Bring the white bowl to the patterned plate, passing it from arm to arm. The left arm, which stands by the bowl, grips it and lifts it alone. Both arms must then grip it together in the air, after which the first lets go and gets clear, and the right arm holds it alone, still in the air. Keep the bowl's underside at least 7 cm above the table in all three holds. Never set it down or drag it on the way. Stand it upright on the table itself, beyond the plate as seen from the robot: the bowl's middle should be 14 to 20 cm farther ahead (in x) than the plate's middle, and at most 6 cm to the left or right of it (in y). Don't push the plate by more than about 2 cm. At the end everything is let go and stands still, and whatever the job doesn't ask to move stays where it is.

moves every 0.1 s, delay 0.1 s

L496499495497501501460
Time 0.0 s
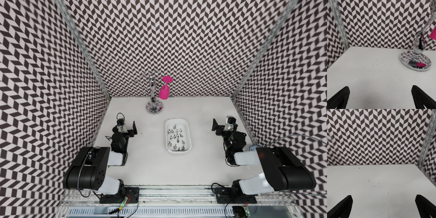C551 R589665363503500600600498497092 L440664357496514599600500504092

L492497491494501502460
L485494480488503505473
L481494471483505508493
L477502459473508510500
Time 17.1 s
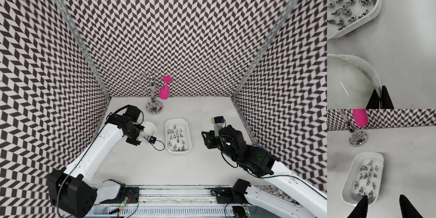C551 R548647324476557579597515519046 L471659316526596510457521412006

R476500453472503501500 L568491472505534500495
R477500459476503502500 L559491471506531499495
R477500463478503502500 L551491471506527499495
R481502473481503502500 L538491477505521498495
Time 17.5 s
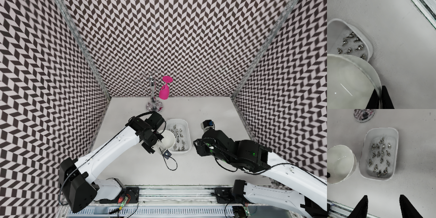C551 R536647310473575560596520518046 L491659304527596500427520434006

R483501480485502502500 L531491482505517498495
R490500487489502502500 L521491491505511498495
R492498491493502502500 L516491495505508498495
R497496494496502502500 L511491501505505497495
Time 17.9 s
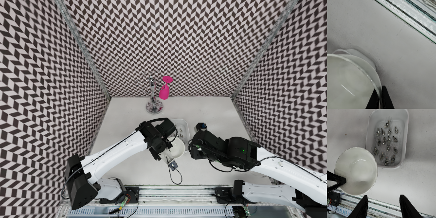C551 R530649304473583549596523514046 L498659296526596495417520448006

R499494496498501502500 L508491505505503497495
R501493498 L506491507505502497495
R502493499 L506491508505502498495
R502493499 L505491507505502498495
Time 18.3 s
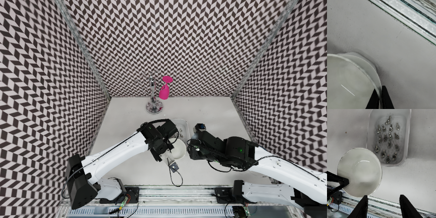C551 R529650303473584547596524513046 L499659295526596494416520450006

R502493499 L505491507505502498495
R502493499 L505491507505502498495
R502493499 L505491507505502498495
R502493499 L505491507505502498495
R502493499 L505491507505501498495
R502493499 L505491507505501498495
R502495500 L504492506504501498495
R502497500 L503494505503501498495
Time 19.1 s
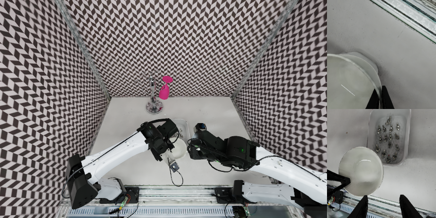C551 R529649303472584547596524513046 L500659295527596495416521450006

R502498500 L503494505503501498495
R502498500 L503494505503501498495
R502498500 L503494505503501498495
R501498500 L503494505503501498495
R501498500 L503495505503500499495
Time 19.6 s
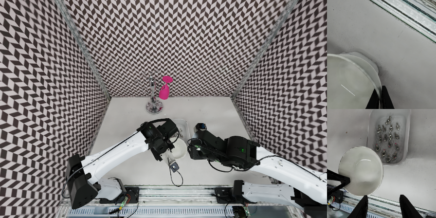C551 R529649303473584547596524513046 L500659296527596496416522451006

R501498500 L502495505503500499495
R501498500 L502496505
R501498500 L502496504
R501498500 L502496504
R501498500 L502496504
L502496504
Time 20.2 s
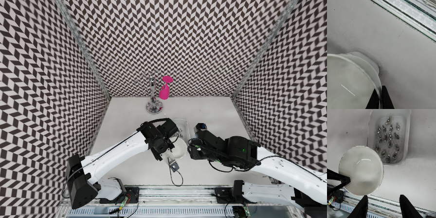C551 R529648303472584547596525513046 L500658296527596496416522451006

L502496504
L502497503
L501498502
hold
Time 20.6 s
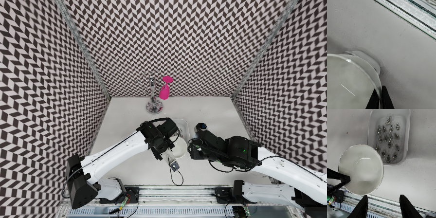C551 R529648303472584547596525513046 L500658297528596498416523451006

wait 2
R497505505
R494510509
R488521515
R484532521
R483540522
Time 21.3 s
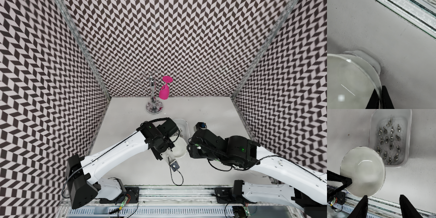C551 R528651306472584547596526511046 L500658297528596498416523452006

R483538520
R485529517
R487523514
R490517511
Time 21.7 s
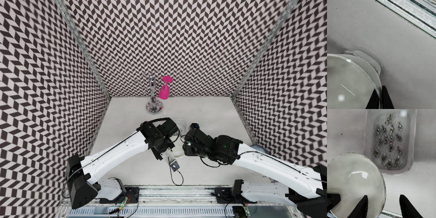C551 R525659310473584546596525511046 L500658297528596498416524452006

R492516508
R495513506
R497513504
R499512503
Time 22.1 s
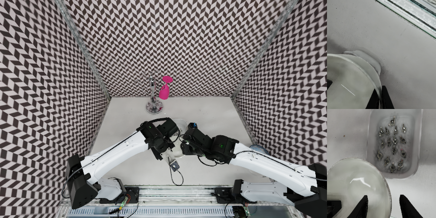C551 R522661311471583547596527512046 L500658297528596498416524452006

R500512503
R500513502
R500513502
R500513502
R500512502
R500513502499499497500
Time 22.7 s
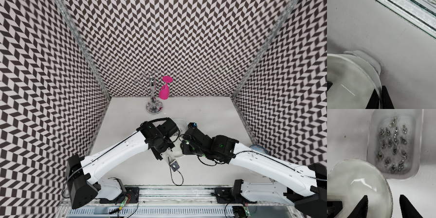C551 R522661312471583548596527512046 L500658297528596498416524452006

R501510502
R500508502
R500507501
R500507501
R500507501
R500507501
R500507501
R500507501
R501506501
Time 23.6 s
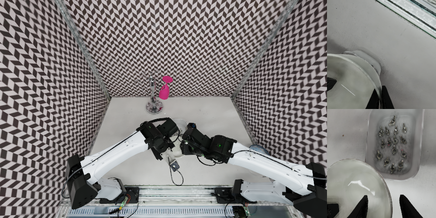C551 R522663312471584547596526513046 L500658297528596498416524452006

R501504501
hold
hold
hold
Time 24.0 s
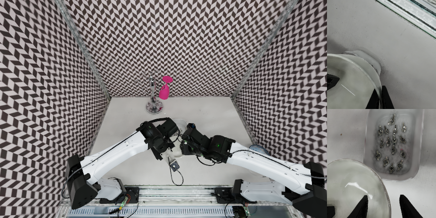C551 R522664312472584547596525513046 L500657297528596498416524452006

hold
R502500502500500500460
R504498503500500500460
R505497503500500500475
R503497500500498499492
